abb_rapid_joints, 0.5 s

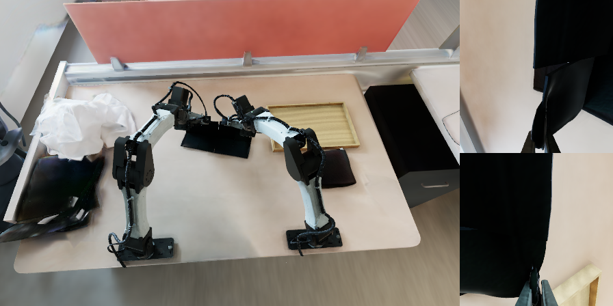R joints 27 128 101 -37 17 -55, 492 -109 57, 50 -7 -87, 85 -18 50, 8. L joints -17 125 101 -36 -4 82, 520 158 88, 50 -9 -86, -85 12 -51, 8. Camera -117 10 956, 47 -3 -88, -6 -100 0
T_ROB_R: MoveAbsJ [27.5,128.5,100.6,-36.8,16.5,-54.9], vmax, fine, tool0;
T_ROB_R: g_MoveTo 8.3;
T_ROB_L: MoveAbsJ [-17.5,124.9,101.1,-35.8,-3.5,81.9], vmax, fine, tool0;
T_ROB_L: g_MoveTo 8.4;

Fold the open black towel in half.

T_ROB_R: MoveAbsJ [28.0,129.2,99.8,-40.8,14.0,-55.7], vmax, fine, tool0;
T_ROB_R: g_MoveTo 0.0;
T_ROB_L: MoveAbsJ [-17.5,129.5,99.2,-36.2,-3.2,81.8], vmax, fine, tool0;
T_ROB_L: g_MoveTo 0.0;
